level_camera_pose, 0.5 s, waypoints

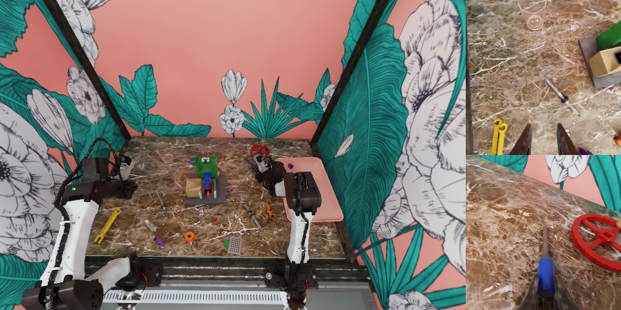R 139 884 633, -48 38 79, 83 -10 56, 16. L -380 688 395, 11 82 57, 98 0 -19, 28. Camera 910, 1 78 63, 100 -2 0
R535721408452538579583490556016 L405672349511582557598500481028

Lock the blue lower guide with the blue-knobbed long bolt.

R535713408452538579582489556000
